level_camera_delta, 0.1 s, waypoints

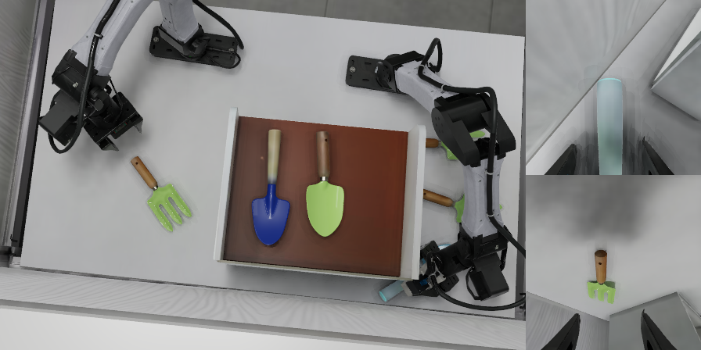R -285 1237 276, 20 95 -23, 77 0 64, 55. L 320 1349 -20, -62 69 -37, -51 0 86, 56. Camera 1367, 0 99 16, 100 0 0

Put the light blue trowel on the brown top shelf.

R500500500501500499501 L499502502501500500501
